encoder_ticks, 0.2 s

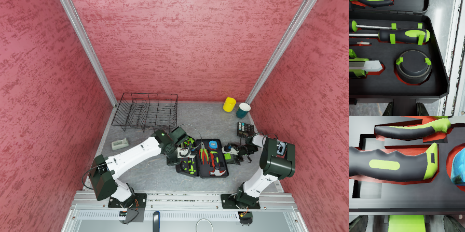R joints -19 101 52 -54 -37 -114, 249 -284 24, 1 62 -78, 100 1 2, 85. L joints -53 86 77 -67 10 32, 167 39 165, -1 -28 -96, -100 -6 3, 24. Camera -113 58 898, 62 0 -78, 1 -100 1
1835,3201,2642,1432,1631,746,85,1450,3031,2922,1286,2165,2417,24

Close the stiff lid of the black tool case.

1839,3203,2644,1419,1618,749,86,1453,3017,2916,1335,2200,2417,0
